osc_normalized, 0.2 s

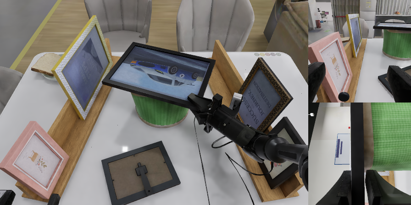R 469 -106 186, 72 70 1, 0 1 -100, 15. L 183 282 186, 100 -5 -6, -6 -100 -6, 83. Camera 3 6 706, 67 1 -75, 0 -100 -1

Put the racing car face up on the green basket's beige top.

[0.002, 0.000, -0.003, -0.001, 0.003, -0.005, 1.00, 0.000, 0.000, 0.000, 0.000, 0.000, 0.000, -1.00]
